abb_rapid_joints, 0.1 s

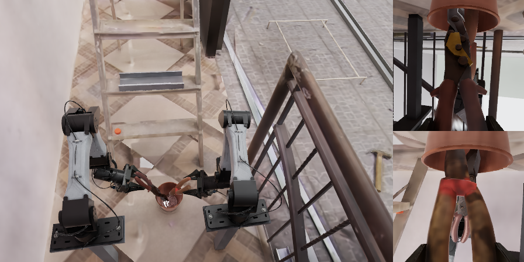R joints -7 176 48 45 -67 96, 218 -101 199, 16 91 -39, -99 16 -4, 62. L joints 0 167 69 -17 65 -67, 241 77 227, -17 -91 -38, 98 -16 -7, 51. Camera -255 4 1310, 55 -14 -82, -14 -99 7
T_ROB_R: MoveAbsJ [-6.9,175.8,48.4,44.8,-67.1,95.7], vmax, fine, tool0;
T_ROB_R: g_MoveTo 62.2;
T_ROB_L: MoveAbsJ [0.1,167.0,68.7,-17.0,65.4,-66.8], vmax, fine, tool0;
T_ROB_L: g_MoveTo 51.0;

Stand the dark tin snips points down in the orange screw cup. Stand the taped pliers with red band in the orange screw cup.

T_ROB_R: MoveAbsJ [-5.8,183.8,56.3,48.8,-69.3,99.7], vmax, fine, tool0;
T_ROB_R: g_MoveTo 21.3;
T_ROB_L: MoveAbsJ [-0.5,178.5,78.1,-20.0,68.8,-64.1], vmax, fine, tool0;
T_ROB_L: g_MoveTo 10.2;
